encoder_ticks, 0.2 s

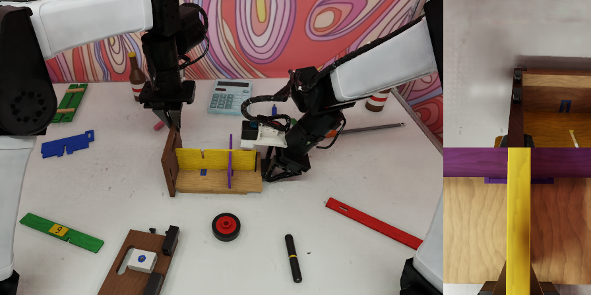R joints 17 104 61 -34 -28 -67, 312 -126 21, 3 49 -87, 100 -6 1, 40. L joints -32 126 119 -82 0 -29, 364 79 112, 0 -1 -100, -5 -100 1, 10. Camera -127 -34 495, 74 2 -68, 0 -100 -3
2246,3236,2739,1661,1732,1290,40,1685,3482,3400,1120,2050,1722,10

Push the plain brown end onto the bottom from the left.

2246,3236,2739,1661,1732,1290,70,1684,3478,3393,1126,2052,1721,42
